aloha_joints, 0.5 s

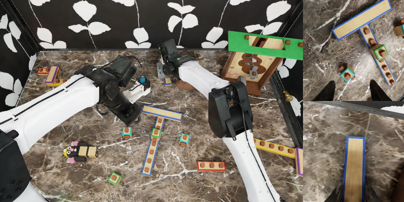R joints 25 153 130 -30 8 11, 598 -51 16, 60 13 -79, 19 -98 -2, 31. L joints -32 103 82 -55 9 11, 312 78 119, 11 -26 -96, -70 -71 11, 56. Camera 1 5 712, 53 1 -85, 0 -100 -1
[-0.550, 1.793, 1.428, -0.965, 0.161, 0.195, 0.61, 0.440, 2.667, 2.275, -0.524, 0.134, 0.196, 0.34]

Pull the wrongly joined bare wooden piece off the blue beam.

[-0.708, 1.957, 1.664, -1.157, 0.038, -0.242, 0.62, 0.402, 2.458, 2.200, -0.506, 0.117, 0.136, 0.00]
